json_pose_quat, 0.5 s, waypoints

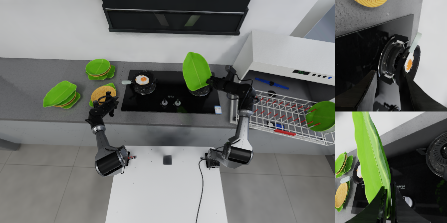R 338 -221 281, 70 50 -50, 6 -75 -66, 5. L 303 327 135, 83 -15 -54, 54 -5 84, 27. Camera -177 6 865, 48 0 -88, 1 -100 1
{"right": {"position": [0.338, -0.221, 0.281], "rotation": [0.339, -0.860, 0.111, -0.364], "gripper": 0.005}, "left": {"position": [0.303, 0.327, 0.135], "rotation": [0.375, 0.661, 0.578, 0.296], "gripper": 0.027}}

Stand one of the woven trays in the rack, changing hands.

{"right": {"position": [0.273, -0.372, 0.337], "rotation": [0.092, -0.830, 0.154, -0.528], "gripper": 0.000}, "left": {"position": [0.289, 0.458, 0.058], "rotation": [0.265, 0.596, 0.693, 0.306], "gripper": 0.026}}
